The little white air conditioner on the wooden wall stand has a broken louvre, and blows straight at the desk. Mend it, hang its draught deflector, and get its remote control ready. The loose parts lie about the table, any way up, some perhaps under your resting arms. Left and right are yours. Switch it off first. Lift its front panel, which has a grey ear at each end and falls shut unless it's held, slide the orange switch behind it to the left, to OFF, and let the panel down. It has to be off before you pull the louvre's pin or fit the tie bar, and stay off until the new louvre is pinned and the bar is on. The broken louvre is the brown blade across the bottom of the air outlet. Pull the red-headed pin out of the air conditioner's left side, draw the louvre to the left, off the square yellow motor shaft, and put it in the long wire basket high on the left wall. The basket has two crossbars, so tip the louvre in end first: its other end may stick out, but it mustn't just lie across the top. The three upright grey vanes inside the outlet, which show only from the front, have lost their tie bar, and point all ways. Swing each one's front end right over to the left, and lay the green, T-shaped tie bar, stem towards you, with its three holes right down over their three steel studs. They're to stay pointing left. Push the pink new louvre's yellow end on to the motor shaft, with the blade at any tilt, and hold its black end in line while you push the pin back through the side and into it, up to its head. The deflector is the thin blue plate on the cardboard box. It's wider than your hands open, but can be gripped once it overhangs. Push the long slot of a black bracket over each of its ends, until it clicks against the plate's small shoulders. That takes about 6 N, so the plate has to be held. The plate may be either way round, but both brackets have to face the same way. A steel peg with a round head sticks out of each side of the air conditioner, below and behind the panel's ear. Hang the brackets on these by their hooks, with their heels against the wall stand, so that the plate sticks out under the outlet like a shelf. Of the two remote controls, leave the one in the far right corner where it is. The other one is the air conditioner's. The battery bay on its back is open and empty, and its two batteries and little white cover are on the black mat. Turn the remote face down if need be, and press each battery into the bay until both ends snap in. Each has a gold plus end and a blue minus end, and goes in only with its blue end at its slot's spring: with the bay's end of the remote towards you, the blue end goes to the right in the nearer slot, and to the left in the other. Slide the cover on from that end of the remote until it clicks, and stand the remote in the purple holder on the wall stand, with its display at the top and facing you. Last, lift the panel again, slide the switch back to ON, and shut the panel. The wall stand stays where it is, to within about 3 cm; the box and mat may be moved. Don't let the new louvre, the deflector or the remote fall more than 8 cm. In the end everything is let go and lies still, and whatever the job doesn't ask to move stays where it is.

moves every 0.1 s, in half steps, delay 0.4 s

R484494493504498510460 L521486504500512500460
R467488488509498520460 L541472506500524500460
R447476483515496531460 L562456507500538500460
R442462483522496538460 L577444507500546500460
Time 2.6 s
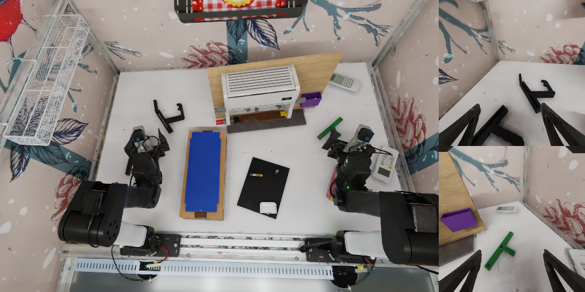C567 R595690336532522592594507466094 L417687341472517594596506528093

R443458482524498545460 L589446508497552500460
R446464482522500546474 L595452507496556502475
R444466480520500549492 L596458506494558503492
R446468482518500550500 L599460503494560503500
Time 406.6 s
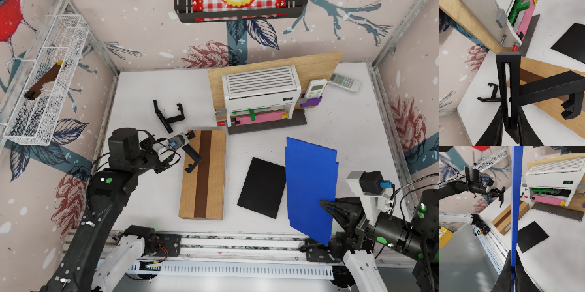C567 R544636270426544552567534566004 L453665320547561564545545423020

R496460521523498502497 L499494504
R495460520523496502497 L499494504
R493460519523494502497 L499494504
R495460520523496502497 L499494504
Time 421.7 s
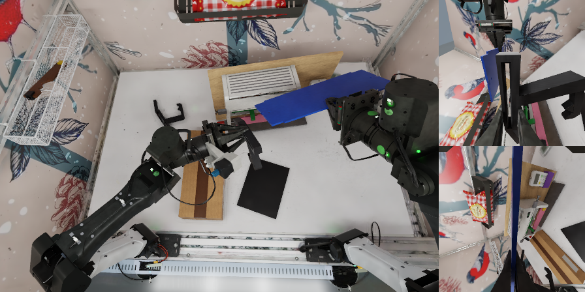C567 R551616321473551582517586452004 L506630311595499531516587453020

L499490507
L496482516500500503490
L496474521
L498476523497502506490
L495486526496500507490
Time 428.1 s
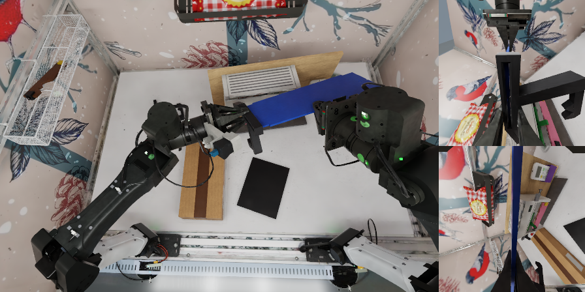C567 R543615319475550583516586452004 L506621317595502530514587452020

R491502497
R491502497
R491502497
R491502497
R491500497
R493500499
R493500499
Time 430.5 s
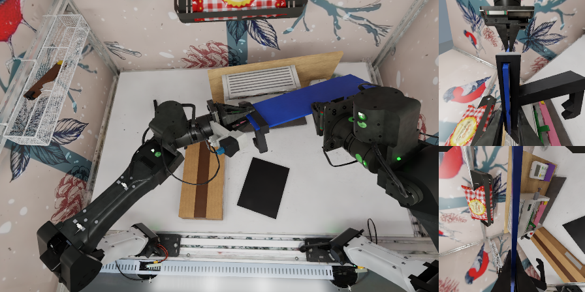C567 R543616319475551582516586451004 L510621318596501529514586451020

R487496496502492504497 L501500501
R493498499503496503497 L499498501501496501490
R499498501501498501497 L497494500
L497496500
L497496500
L497496500
L497494500
L497496500
R497498500 L497496500
R497498500 L497496500
R496498499 L497496500
R496496499 L497496500
R497498500 L496496502
L497496500
L497496500
L497496500
L497496500501498501533
L497496500501498501533
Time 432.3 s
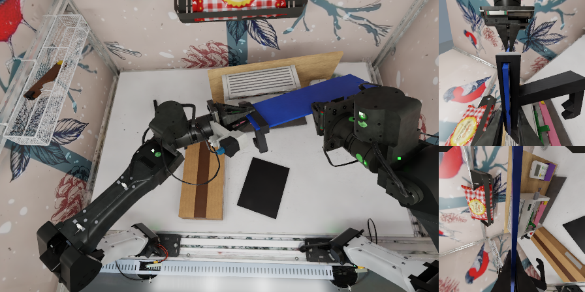C567 R542616319475551582516586451004 L510621318595501530514586451020

L497496500503498500526
R506502500 L499492499
R508504500 L500490497
R510506498500504497497 L498488496
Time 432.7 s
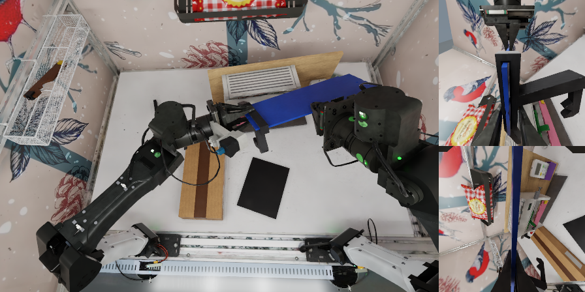C567 R541615318472551581516586452004 L510622318595502531514586450051

R510506498500504497497 L498490496
R510506498500504497497 L498490496
R508504500498504496497 L500490494
R507504501498504496497 L500488494
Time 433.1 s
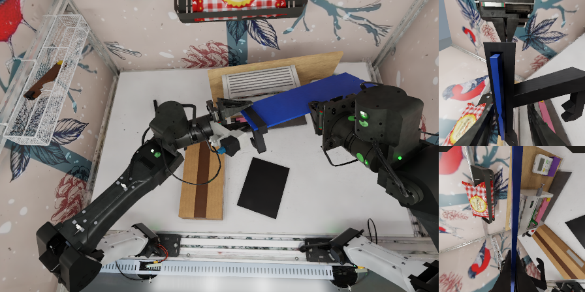C567 R541615319471550582516587453004 L509622319595503532514585450051

R507506501498504496497 L498490496
R509506503498504496497 L498490496
R509506503498504496497 L500490494
R507506501498504496497 L500490494
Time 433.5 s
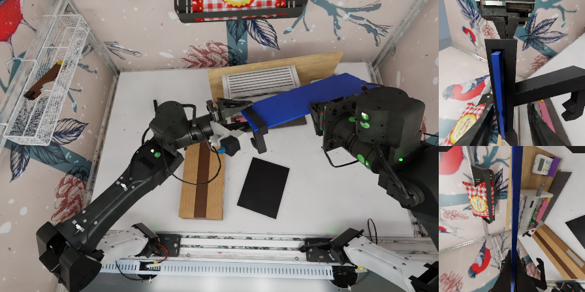C567 R541615318471550582516587453004 L509622319595503532514586450051

R507506501498504496497 L500490494
R507506501498504496497 L498490496
R509506503498506496497 L500490494
R507506501498506496497 L500490494
R509506503498506496497 L498490496
R509506503498506496497 L474496487503502500500
R507506501498504496497 L447502477
R507506501498504496497 L429508474496502502500
R507506501498504496497 L423514479490500502500
R507506501498504496497 L438520496477496503500
R507506501498504496497 L449532510466492504500
R507506501501498487497 L457548522453488503500
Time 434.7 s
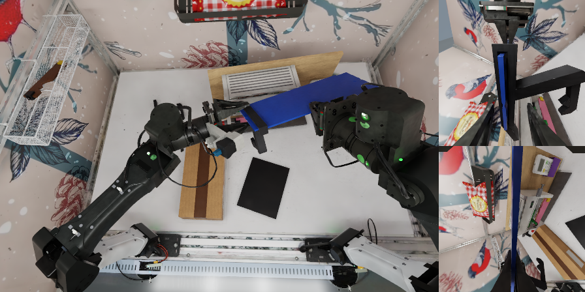C567 R541615318471550582516587453004 L503621317594501533516586452051

R506506500505492477497 L458554527448484503500
R507506496508486466497 L460558528445482503500
R510508493509482459497 L458560529443480501500
R508508491510478454497 L456556532445476500500
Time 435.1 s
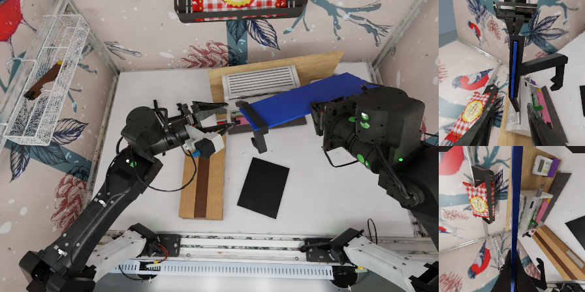C567 R541615318472549582517587453004 L494622318592505539518581445051

R508510488510476452497 L454554534446474499500
R505508489511474450497 L456552535448472497500
R505508489513472449497 L456552535448472497500
R507508490513472449497 L457552536449470498500
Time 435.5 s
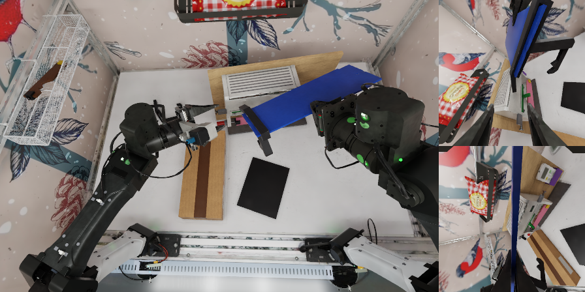C567 R542615319473549583534585460004 L488630323588518545523566428051

R507510490513472449497 L454554537450470497500
R505510489511472447497 L454554537450468497500
R504510490511474447497 L453556535452468496500
R504510490511474447497 L456554535452466496500
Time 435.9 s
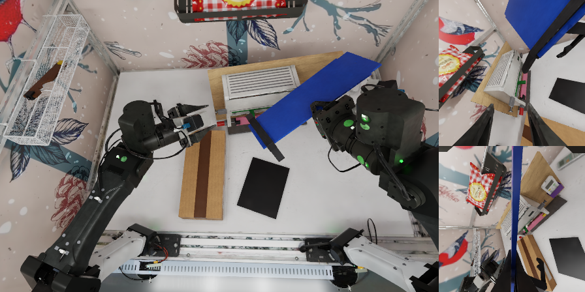C567 R542614318473549583557578473004 L481638328580530552535547419051

R505510491511474450497 L454552534453466494500
R507508490511474450497 L453550535455466495500
R507508490513472449497 L451552534455464495500
R508510488513472449497 L451552534455464495500
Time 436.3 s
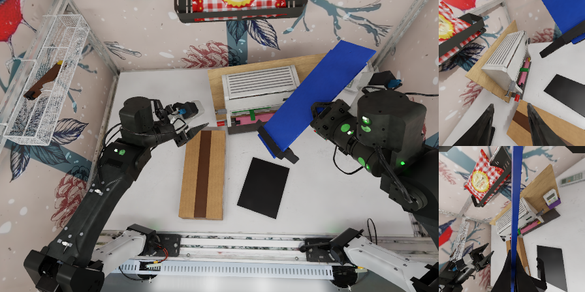C567 R542615317473549583576563487004 L474646333572542556548528417051

R505510489511472447497 L453554532455464495500
R505510489510472449497 L451552534456462497500
R504510490510472449497 L451552531457462495500
R504508490508480463497 L464538521469472495500
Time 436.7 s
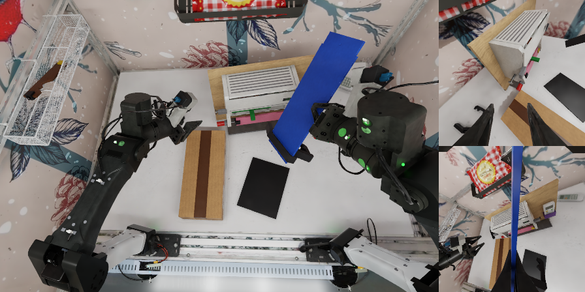C567 R542614316473548583591542505004 L467655338561555557564508424051

R503506491508482466497 L465534519470474497500
R504506490506484467497 L468530519473474496500
R505506491508484469497 L468528522474474498500
R505508491504488476497 L475526515480480498500
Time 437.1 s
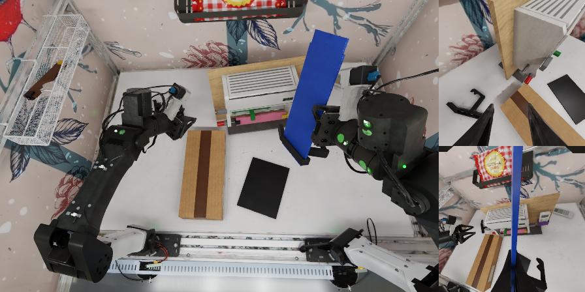C567 R543615316473549583596523517004 L461661342553564556575496434051

R505508491502490480497 L478524512482484499500
R504508493501492482497 L479520513483486498500
R504510493501492482497 L478518515486486498500
R504510493500492483497 L479520513486486498500
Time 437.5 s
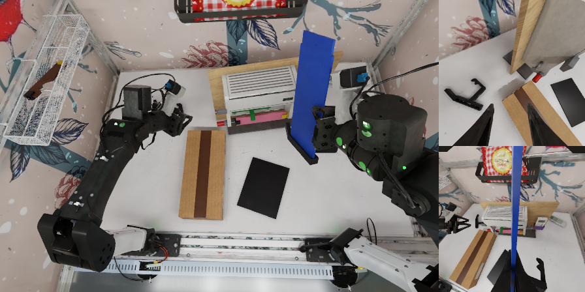C567 R542615315473549583596510526004 L458665344547570554582489443051

R504510493501492484497 L482522510484486499500
R504510493501494484497 L482520513484486499500
R504510493500494486497 L482518513486488498500
R504508496498496490497 L485514507489490497500
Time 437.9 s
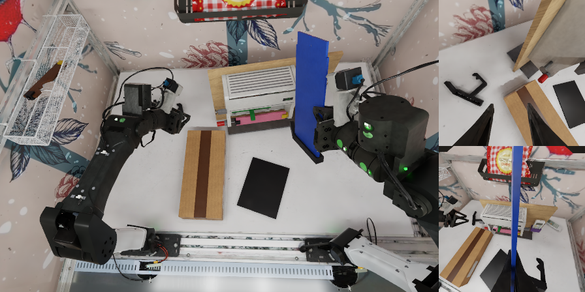C567 R542615315473549583595502530004 L455667346544573553585486449051

R504508496498498493497 L487512505491494497500
R504508496 L492508503494496497500
R504508496 L493508504
R504508496 L493506504
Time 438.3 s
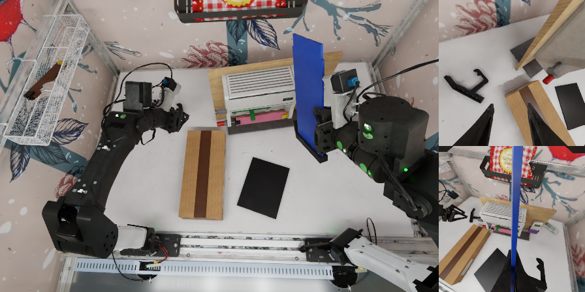C567 R543615315473549583594496534004 L454668347541575551587484454051

R504508496 L493506504
R504508496 L493506504
R504508496 L493506504
R503506497 L493506504
